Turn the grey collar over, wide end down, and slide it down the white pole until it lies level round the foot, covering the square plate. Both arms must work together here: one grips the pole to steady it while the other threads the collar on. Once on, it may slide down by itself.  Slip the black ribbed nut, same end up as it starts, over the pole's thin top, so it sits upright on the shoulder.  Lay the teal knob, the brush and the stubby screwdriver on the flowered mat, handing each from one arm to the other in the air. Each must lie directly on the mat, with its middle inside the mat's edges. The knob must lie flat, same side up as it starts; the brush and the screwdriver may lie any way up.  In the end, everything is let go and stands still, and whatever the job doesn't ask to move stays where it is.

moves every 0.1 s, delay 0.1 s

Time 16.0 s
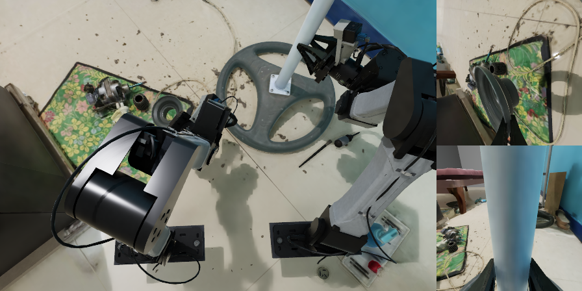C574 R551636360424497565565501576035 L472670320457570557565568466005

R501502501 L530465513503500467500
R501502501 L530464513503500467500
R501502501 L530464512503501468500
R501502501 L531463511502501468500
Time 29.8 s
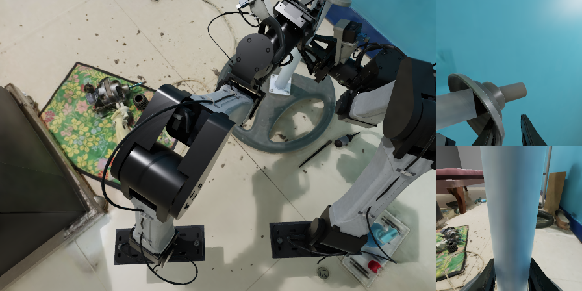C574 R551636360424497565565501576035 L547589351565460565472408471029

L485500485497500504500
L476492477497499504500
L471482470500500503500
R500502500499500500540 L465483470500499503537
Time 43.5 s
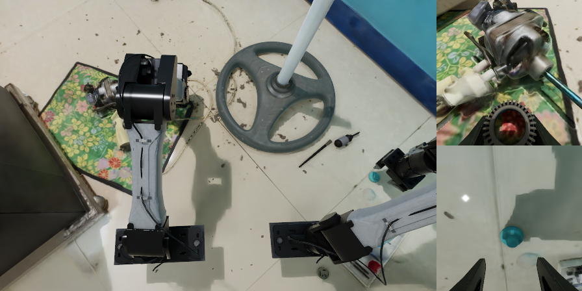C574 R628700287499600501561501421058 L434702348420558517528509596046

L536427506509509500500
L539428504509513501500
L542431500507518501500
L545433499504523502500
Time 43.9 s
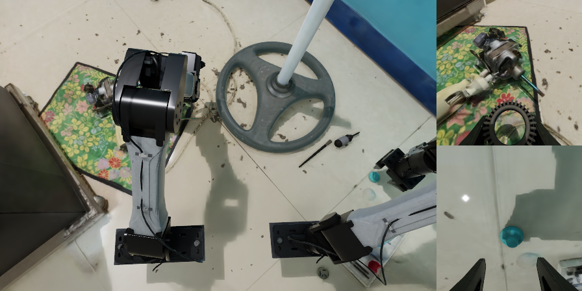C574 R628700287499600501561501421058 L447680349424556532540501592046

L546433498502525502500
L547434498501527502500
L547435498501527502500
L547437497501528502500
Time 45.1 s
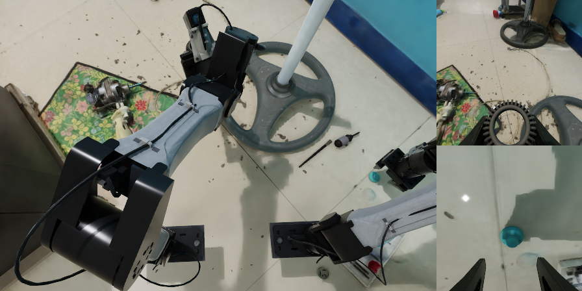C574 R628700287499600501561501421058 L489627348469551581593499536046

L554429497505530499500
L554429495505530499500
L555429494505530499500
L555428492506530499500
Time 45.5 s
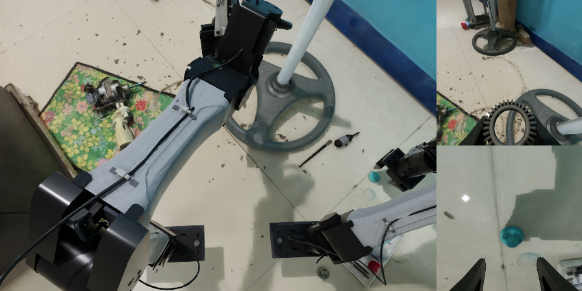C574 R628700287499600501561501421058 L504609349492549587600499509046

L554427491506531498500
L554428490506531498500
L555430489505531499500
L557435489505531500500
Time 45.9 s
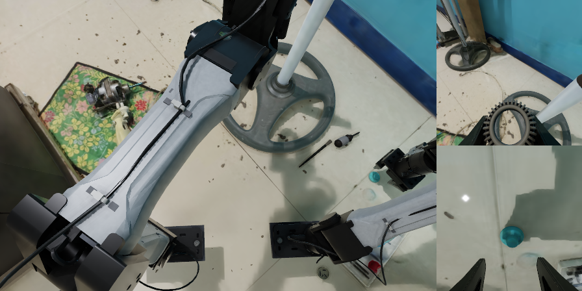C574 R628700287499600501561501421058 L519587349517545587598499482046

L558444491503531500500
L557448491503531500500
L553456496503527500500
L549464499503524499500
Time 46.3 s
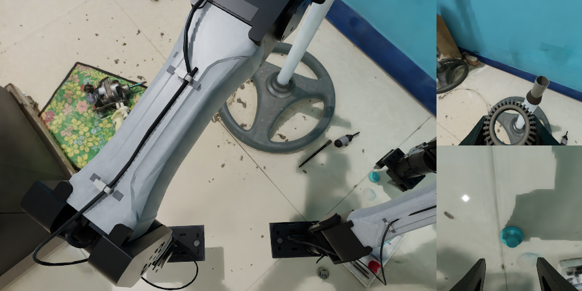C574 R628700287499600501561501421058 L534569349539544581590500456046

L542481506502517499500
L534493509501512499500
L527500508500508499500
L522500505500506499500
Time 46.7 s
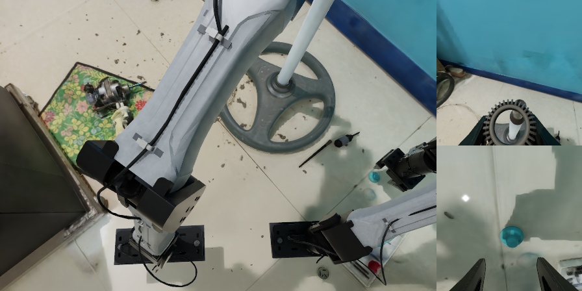C574 R628700287499600501561501421058 L545564354550543576583501445046

L518498502501505499500
L515496500501504499500
L513496499501504499500
L513497499500504499500
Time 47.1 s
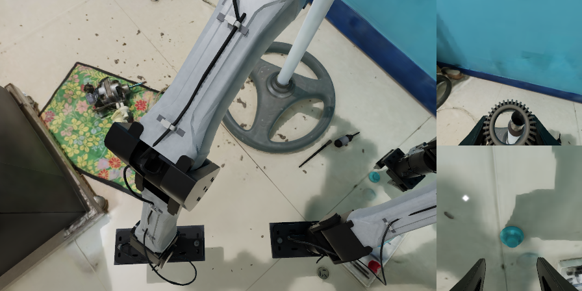C574 R628700287499600501561501421058 L548565358551542575582502443046

L513498499500504499500
L513499499500504498500
L512499498500504499500
L510497496500503499500
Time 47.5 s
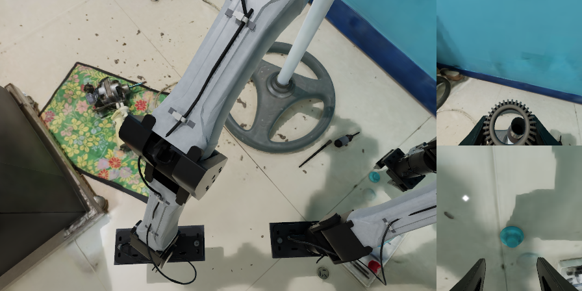C574 R628700287499600501561501421058 L550566360551543575582502443046

L508496494500503499500
L507495492500503498500
L507495492500503498500
L507496492500503499500
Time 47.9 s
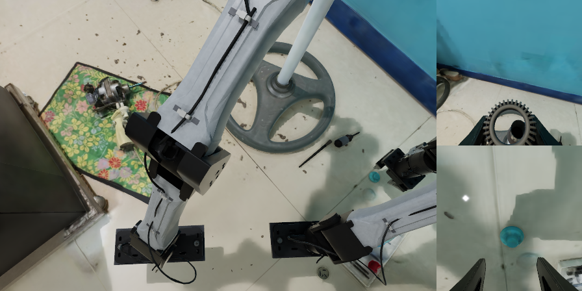C574 R628700287499600501561501421058 L551566361551543575582502443046

L507496492500503499500
L507496492500503499500
L507495492500503498500
L507495492500503498500
L506496493500503499500
L505496494
L505496494
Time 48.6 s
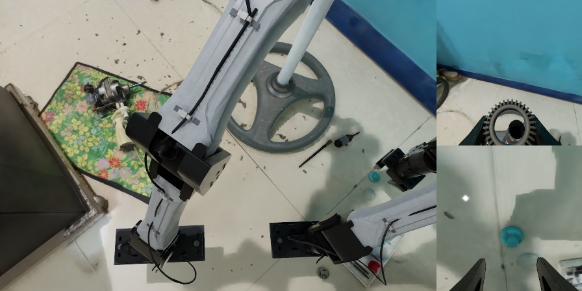C574 R628700287499600501561501421058 L551566361552543574582502442046

L504496494
L505496494
L505496494
L504496494
L505497495
L505498495
L505498495
L505498495
L505498495
L505498495
L505498495
L505498495
L505498495
L506502495499503500500
L508507494498503500500
L509511495497503501500
L509516494495503502500
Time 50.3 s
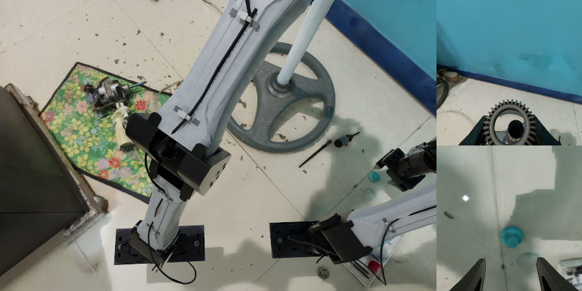C574 R628700287499600501561501421058 L552567360552543574581501442046

L508516495495503502500
L508518496495503503500
L507519498495502503500
L507517497495502502500
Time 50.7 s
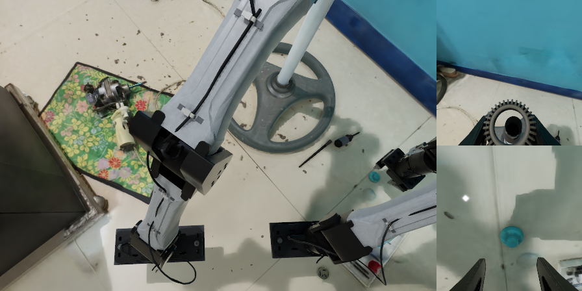C574 R628700287499600501561501421058 L552571360551547572581501441046

L507513497496502502500
L506511496497502501500
L506509497497502501500
L506510497497502501500
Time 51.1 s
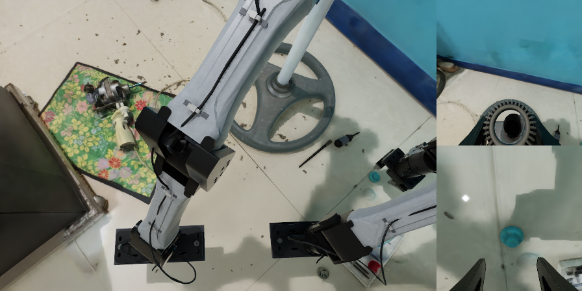C574 R628700287499600501561501421058 L553575360550551570581501441046

L506508496497502501500
L506505497
L505501496
L505498496
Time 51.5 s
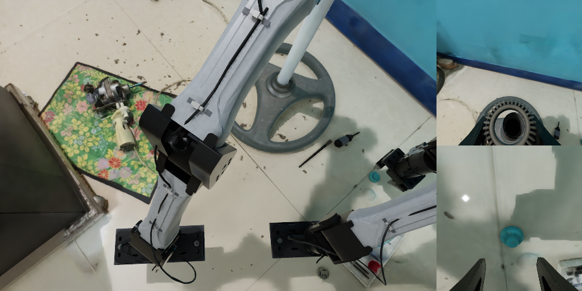C574 R628700287499600501561501421058 L553578361549554569581501441046

L505497495
L505498496
L505499496
L505499496
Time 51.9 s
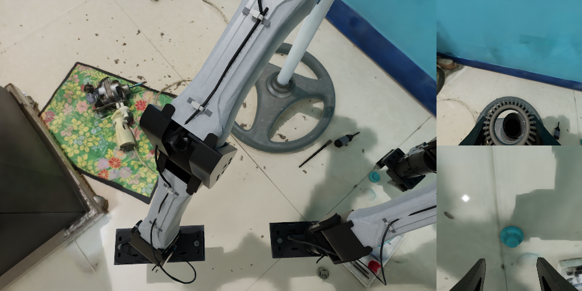C574 R628700287499600501561501421058 L553577360549554569581501441046

L505499496
L505499496
L505499496
L505499496
L505499496
L505499496
L505499496
L505499496
L505499496
L505499496
L505499496
L505499496
L505500496
L505499496
L505500496
L505499496
L505500496
L505499496
L506503496
L507506496498502500500
L506510496497502501500
L506511495497502501500
L506512496497502501500
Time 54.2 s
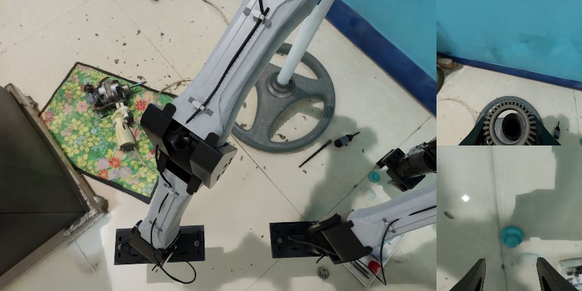C574 R628700287499600501561501421058 L553578361549554568581501441046

L505515495496502502500
L505512495496502502500
L505513495496502502500
L505516496497502501500
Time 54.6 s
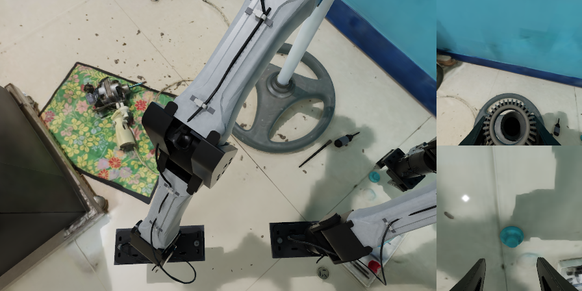C574 R628700287499600501561501421058 L553581360548557567581501441046

L506519496498502500500
L503527493497502501500
L502534492495502502500
L502540492494502504500
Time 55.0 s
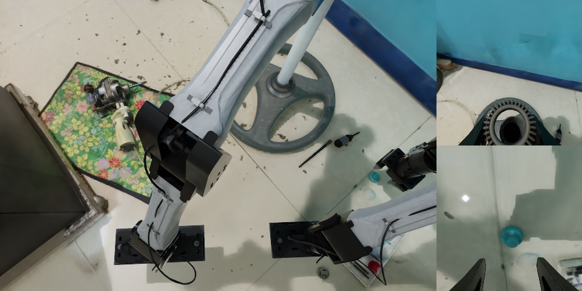C574 R628700287499600501561501421058 L554581362550552569581501441046

L502545492492502505500
L502549492491502506500
L502549493490502507500
L502551494489502507500
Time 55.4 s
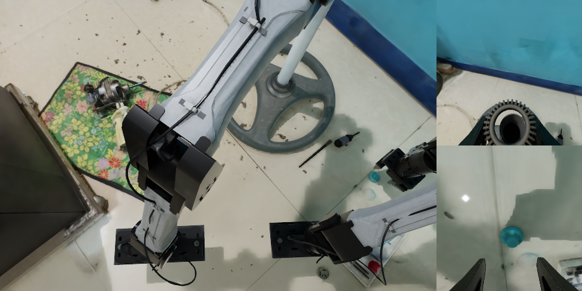C574 R628700287500600501561501421058 L554582361552548570580501440046

L501548496490501507500
L501528497495501503500
L501515497
L501512497
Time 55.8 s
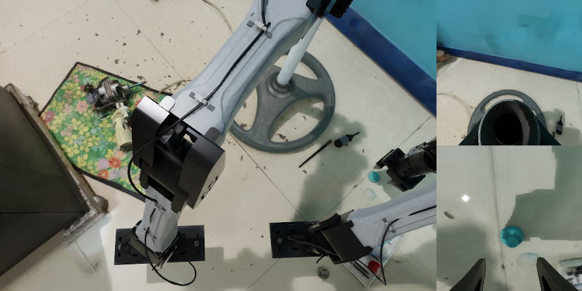C574 R628700287500600501561501421058 L554595360549558565580501440046

L500507496
L500503496
L500499496
L500498496
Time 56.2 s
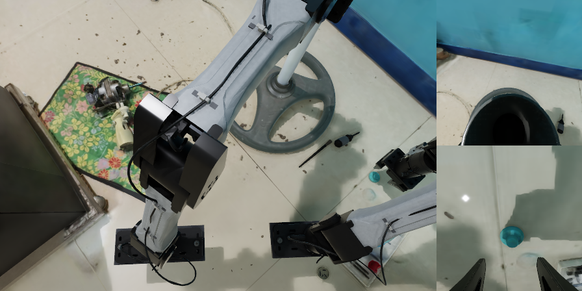C574 R628700287500600501561501421058 L554598360548559565580501440046

L500498496
L500498496
L500498496
L500498496
L500497496
L500496496
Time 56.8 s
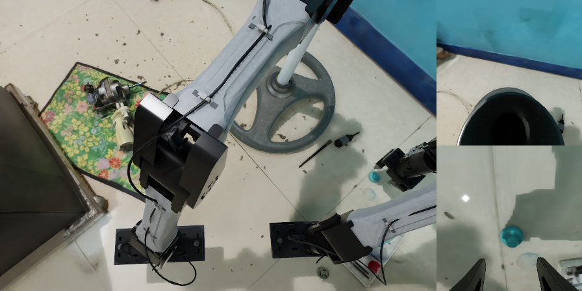C574 R628700287500600501561501421058 L554599360548559565580501440046

L500496496
L500494496
L500493496
L500493496
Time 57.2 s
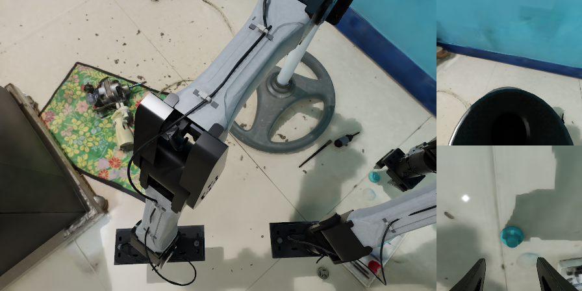C574 R628700287500600501561501421058 L554600360548559565580501440046

L500492496
L500493496
L500493496
L500493496
L500493496
L500492496
L500492496
L500493496
L500493496
L500492496
L500493496
R500503499 L500493496
R500506499 L500493496
R500508499 L500493496
R499511498 L500493496
R498514497 L500493496
R496515496 L500493496
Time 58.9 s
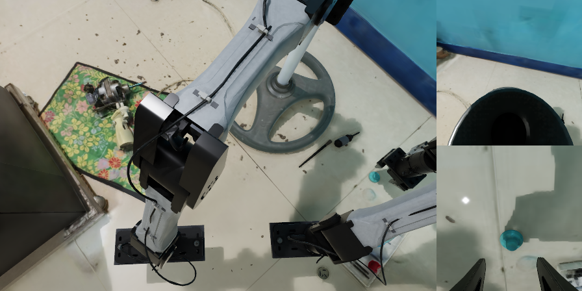C574 R630700288502600502561501421058 L554600360548559564580501440046

R495518495498500503500 L500493497
R494520494498500503500 L500493497
R494520495498500503500 L500493498
R494519495498500503500 L500493498
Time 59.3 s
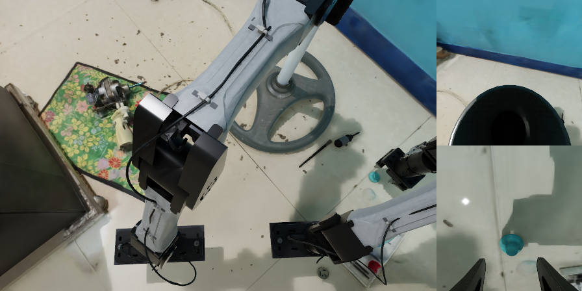C574 R630702288502600502561500421058 L554600360548559564580501440046

R494520495498500503500 L500493498
R495519495498500503500 L500493498
R495520495498500503500 L500493498
R495520495498500503500 L501494498
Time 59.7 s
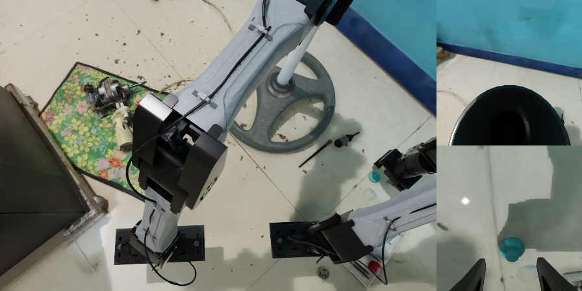C574 R630705288502600502561501421058 L554599360548559564580501440046

R495519495 L501494498
R494520495498500503500 L501495498
R495520495 L501496498
R494520495 L501496498
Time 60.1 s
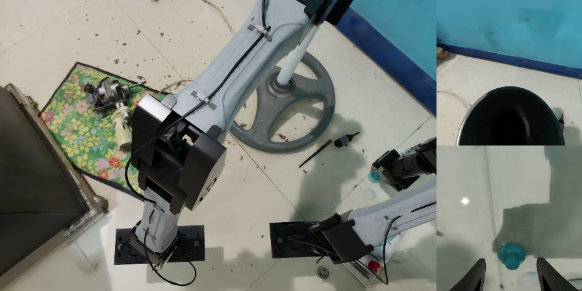C574 R630707288502600502561501421058 L554599360548559565580501440046

R493520494498500503500 L501496498
R494520495 L501497498
R494519495 L501497499
R493517495 L501497499
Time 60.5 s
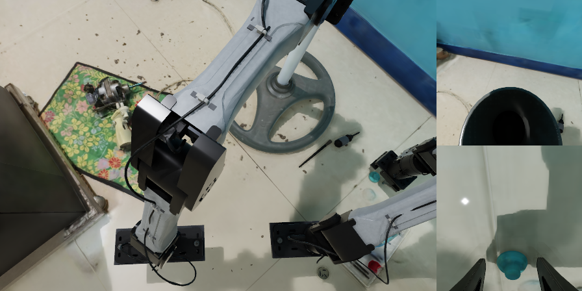C574 R630710288502600502561501421058 L554599360548559565580501440046

R493514494 L501497499
R494513495 L501497499
R493513495 L501497499
R493512495 L501497499
R493512494 L501497499
R493513494 L501497499
R493513494 L501497499
R493512494 L501497499
R493512494 L501498499
R493513494 L501498499
R493513494 L501498499
R493512494
R493512494
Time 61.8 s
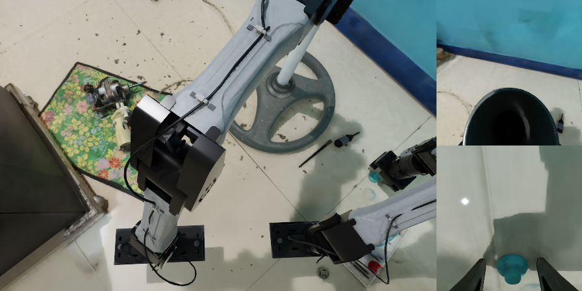C574 R630711288502600502561501421058 L554598360549559565580501440046

R493513494499500503500
R493513494
R493513494498500503500
R492513493498500503500
R492512493498500503500
R492513493498500503500
R491513493498500503500
R491513493498500503500
R491513493498500504500
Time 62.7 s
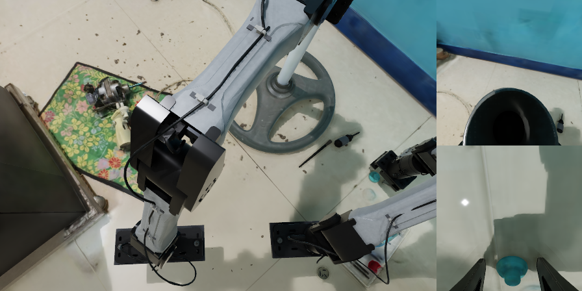C574 R631711289503600503561500421058 L554598360549559565580501440046

R490513492498500504500
R491513492498500504500
R490510492497500504500
R490507492497500504500
R490505491498500503500
R491502492498500503500
R491499492498500503500
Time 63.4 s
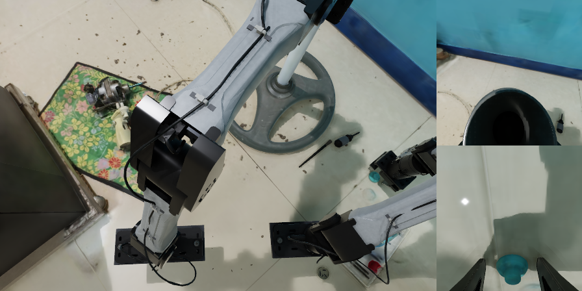C574 R630711288502600502561501421058 L554598359549559565580501440046

R491498492498500503500
R493495493
R493493494
R494494494
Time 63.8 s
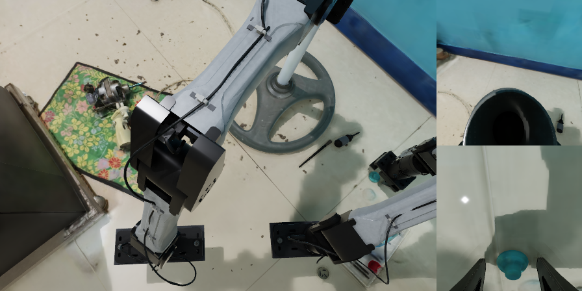C574 R629709288501600501561501421058 L554598359549559565580501440046

R492497493
R491500492
R491504492
R491506492
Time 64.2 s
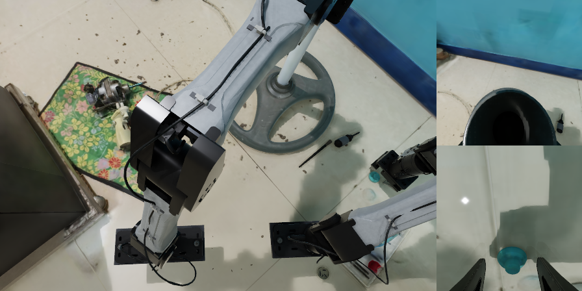C574 R630708288501600502561501421058 L554598359549559565580501440046

R491507492
R491509492
R491512492
R490514492498500503500
R489517491498500503500
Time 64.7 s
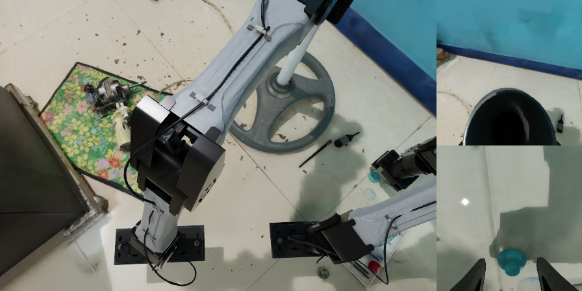C574 R631708289503600503561500421058 L554598359549559565580501440046

R488520490498500504500
R485522489497500505500
R484520488497500505500
R486517489497500505500
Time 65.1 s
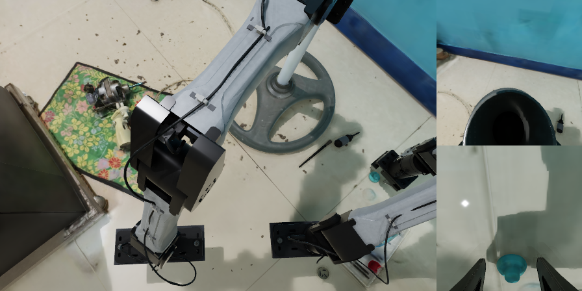C574 R631710289504600503561500421058 L554598359549559565580501440046

R487515489497500504500
R486515489497500505500
R486515489497500505500
R486514489497500505500
R486515489497500505500
R486515489497500505500
R486514489497500505500
R486514489497500505500
R486514489497500505500
R486515489497500505500
R486515489497500505500
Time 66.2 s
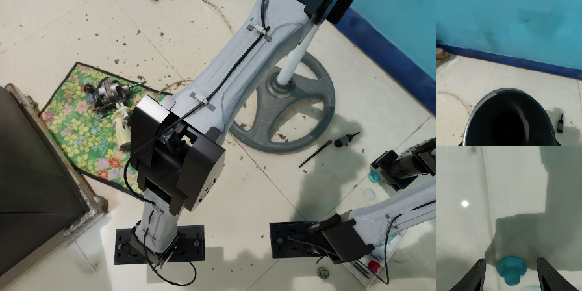C574 R631711289503600503561500421058 L554598359549559565580501439046

R488512490497500504500
R500500500500500500500
hold
R500500500
R499499499
R500499499
R498497498
R496495496499500501500
R495494496
R495492495
R495490495499500501500
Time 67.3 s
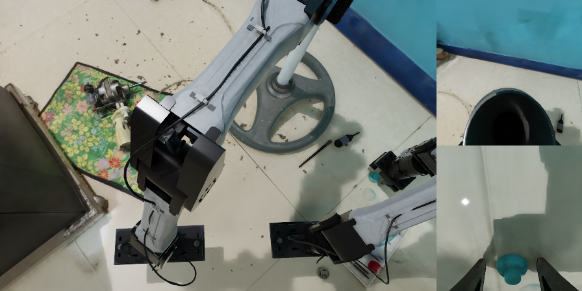C574 R630711288502600502561501421058 L554598359549559565580501439046

R494490495
R495492495499500501500
R494493494
R494496494499500502500
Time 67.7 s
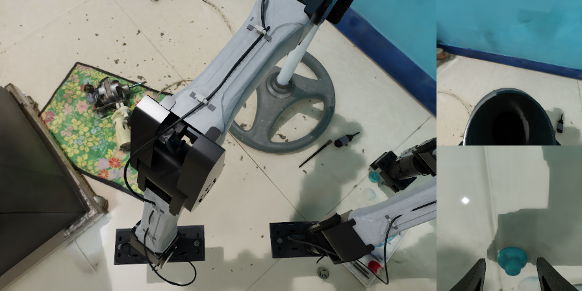C574 R629709288501600502561501421058 L554598359549559565580501439046

R495497494
R497501496
R498504496
R497504497
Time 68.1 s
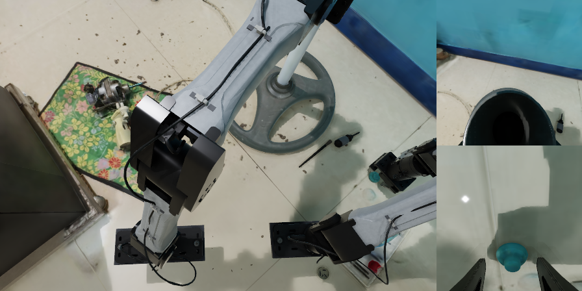C574 R628709287500600501561501421058 L554598359549559565580501439046

R497507496
R496510496
R495511495
R493513494
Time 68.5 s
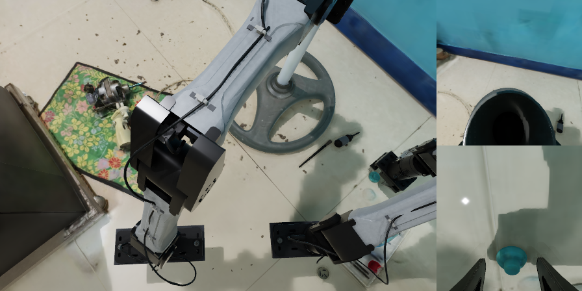C574 R629709288502600502561501421058 L554598359549559565580501439046

R492516494498500502500
R493515494498500502500
R492513493498500503500
R492510494498500503500
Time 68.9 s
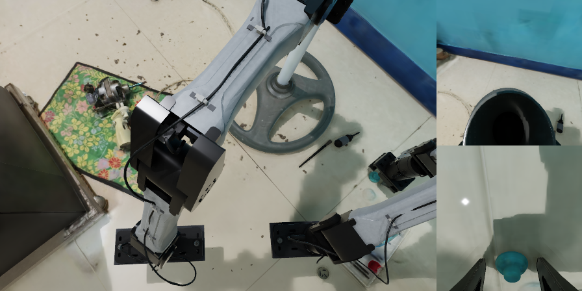C574 R629711288502600502561501421058 L554598359549559565580501439046

R500500500500500500500
hold
R500499500
R499499499
R500499499
R499499499500500500494
R499499500500500500494
R499499499500500500488
R499499499500500500488
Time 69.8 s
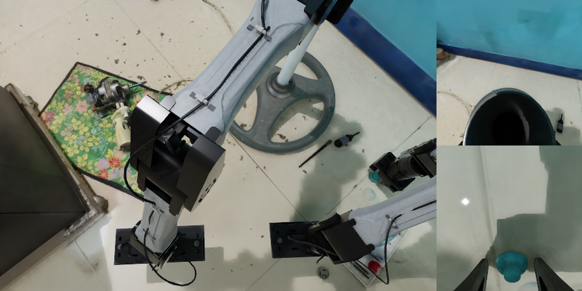C574 R629711288502600502561501421048 L554598359549559565580501439046

R499499499500500500488
R499499499500500500488
R499499499500500500488
R499499499500500500488
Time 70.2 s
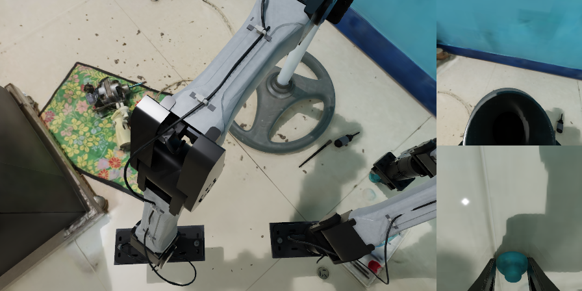C574 R629711288502600502561501421035 L554598359549559565580501439046

R499499499500500500494
R499499499500500500494
R499499499500500500494
R498484500500500500504 L500500500500500500526
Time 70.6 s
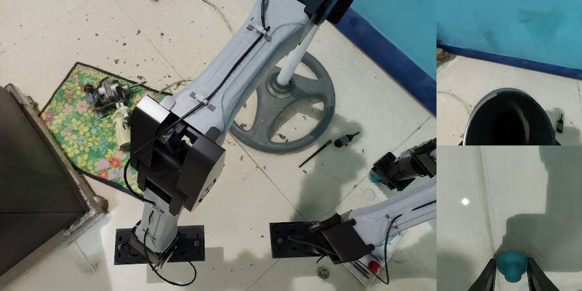C574 R629711287502600502561501421035 L554598359549559565580501439046

R497469500 L500500500500500500526
R500467502501499500500 L498500502501499500515
R494467507502497500500 L488500503501496501500
R480472506502495504500 L485499500501496501500
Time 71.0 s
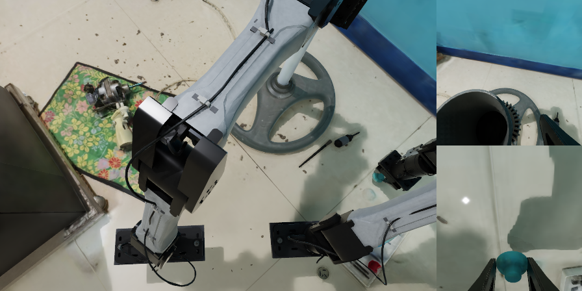C574 R628702287502600502561501421035 L557597358552558563578499437071

R479480503501495504500 L485502499500496501500
R473486509503493506500 L481506494499496502500
R465489511504491507500 L478511490498496503500
R458489511505490509500 L476513488498496504500
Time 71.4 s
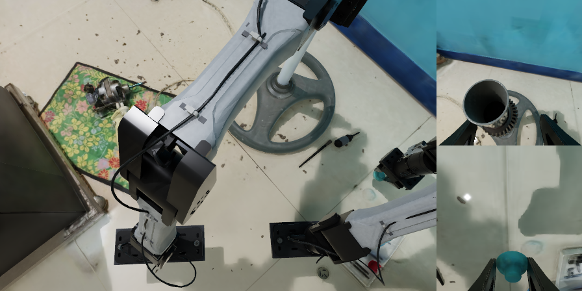C574 R621695287497600503564504424035 L554594354553556564577499437071

R456489512505489509500 L474510486499496503500
R456490513506489510500 L471510483499497503500
R454490513506489510500 L469512481498497503500
R453490512506489511500 L467518484498498503506
